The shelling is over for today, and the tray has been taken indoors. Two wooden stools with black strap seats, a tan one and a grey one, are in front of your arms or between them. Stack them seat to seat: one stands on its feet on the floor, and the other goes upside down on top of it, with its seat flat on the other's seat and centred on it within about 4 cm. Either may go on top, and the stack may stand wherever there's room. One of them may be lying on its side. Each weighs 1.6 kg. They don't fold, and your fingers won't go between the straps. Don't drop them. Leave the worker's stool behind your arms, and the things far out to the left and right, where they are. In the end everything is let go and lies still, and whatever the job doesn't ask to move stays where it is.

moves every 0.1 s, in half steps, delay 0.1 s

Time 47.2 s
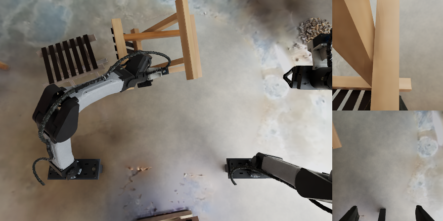C572 R605633320500587549600501500065 L483696357529580552519548415023

L491378593562472467490
L500380591559476469490
L510384587557480473490
L503366591565476467490
L507368584562478469490
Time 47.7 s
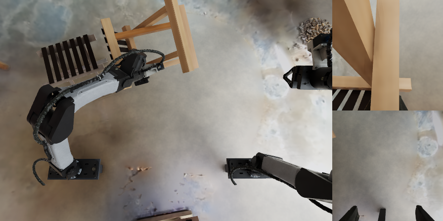C572 R605633320500587549600501500065 L479694360528576559530551419023

L510372581560480471490
L512374582559482475490
L496360592566476468490
L496364589565476469490
L497366585563478471490
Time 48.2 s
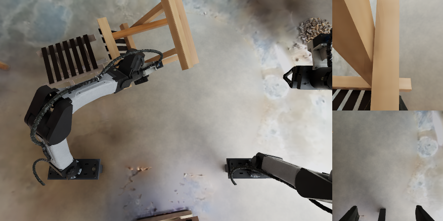C572 R605633320500587549600501500065 L478692362529573562534553422023

L502368584560478474490
L507374578560482476490
L493356583567476470490
L495358582566478471490
L498362579563478471490
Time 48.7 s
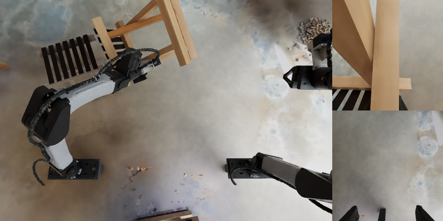C572 R605633320500587549600501500065 L476690364528570566539555426023

L502366578560480474490
L506374574557482473490
L492360579563476468490
L493364575562478469490
L496368572560480471490
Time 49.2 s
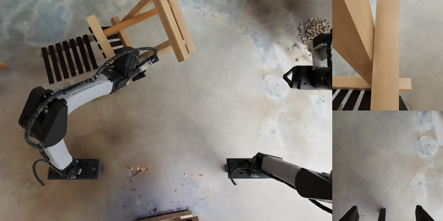C572 R605633320500587549600501500065 L474686366526566571543557430023

L501372571556482472490
L488356575563476465490
L492362571562480467490
L497364566560482468490
L502368564559484472490
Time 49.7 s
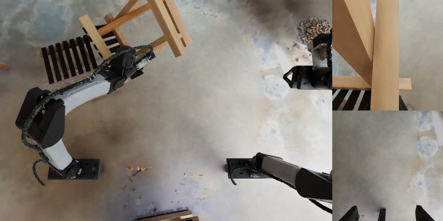C572 R605633320500587549600501500065 L471683369524562575549558436023

L488354569566478465490
L491358566565480467490
L494362563562482469490
L498366562559482472490
L482350566566476465490
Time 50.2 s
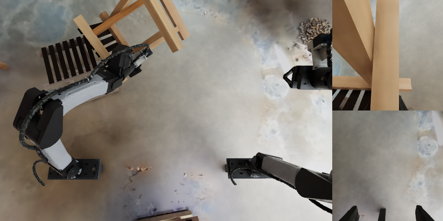C572 R605633320500587549600501500065 L469681371523557579555559441023

L485354563565478467490
L490356559563480468490
L493360556560482474490
L477346560568476467490
L481352556565480469490
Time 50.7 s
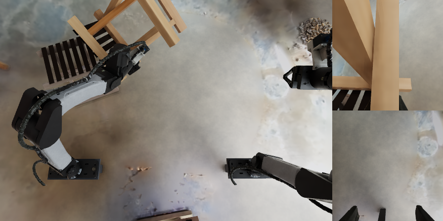C572 R605633320500587549600501500065 L466678373521553582560559446023

L484356553563482471490
L487362551560484474490
L471350554566476468490
L476356550565478469490
L482360548563480474490
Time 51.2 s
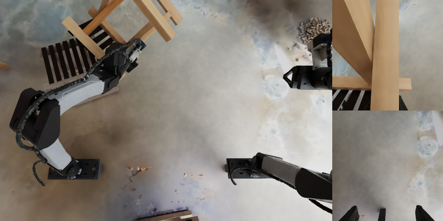C572 R605633320500587549600501500065 L464675375519548586566558453023

L463348551569474468490
L469352549566478471490
L475356543565480472490
L482360539560484476490
L465352541566478471490
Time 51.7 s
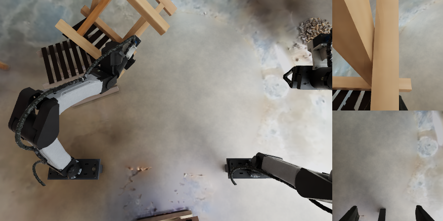C572 R605633320500587549600501500065 L460672378515542590572557461023

L471358539565480472490
L449352542570472467490
L455356540566474471490
L462362536563478476490
L448362535566474474490
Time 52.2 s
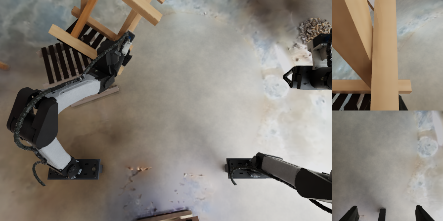C572 R605633320500587549600501500065 L455668381511534593580553471023

L432362536569468468490
L415364538572464465490
L430374533566468471490
L418382533566466471490
L413398530563464471490
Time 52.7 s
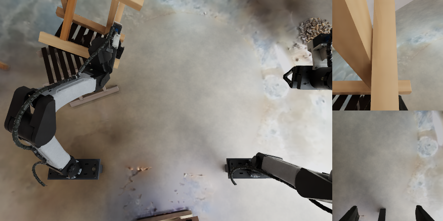C572 R605633320500587549600501500065 L445660386500521598589545490023

L410414530560464471490
L407436530556464472490
L406458531552464476490
L408484534544466480490
L414508537536470483490
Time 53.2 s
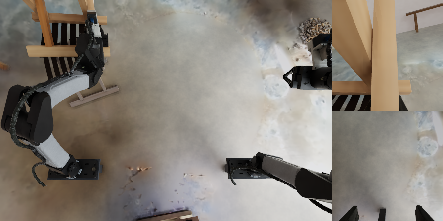C572 R605633320500587549600501500065 L426649390478501598595524521023

L424528539527474488490
L432536542522478491490
L441542542519482494490
L452544540514486498490
L475538535510492505490
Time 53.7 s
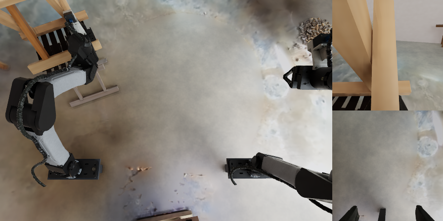C572 R605633320500587549600501500065 L406651393454495589589502546023

L482544533504496510490
L488550534500498511490
L490558536495500515490
L492566538491502517490
L499570537485504519490
